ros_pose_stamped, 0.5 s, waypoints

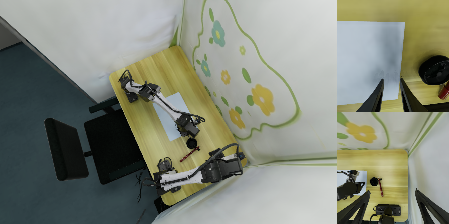R 274 -374 319, 47 2 -88, 0 -100 -2, 92. L 211 -115 30, 5 -9 -100, -2 -100 8, 31. Camera 19 -282 1320, 12 25 -96, 90 -44 0
right_pose: {position: {x: 0.2736, y: -0.3744, z: 0.3186}, orientation: {x: -0.970, y: 0.004, z: -0.241, w: 0.010}}
right_gripper: {position: 0.0918}
left_pose: {position: {x: 0.2114, y: -0.1152, z: 0.0297}, orientation: {x: 0.999, y: -0.010, z: 0.024, w: 0.042}}
left_gripper: {position: 0.0313}

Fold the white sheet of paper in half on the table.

left_pose: {position: {x: 0.2100, y: -0.1266, z: 0.0318}, orientation: {x: 0.998, y: -0.010, z: 0.023, w: 0.056}}
left_gripper: {position: 0.0300}
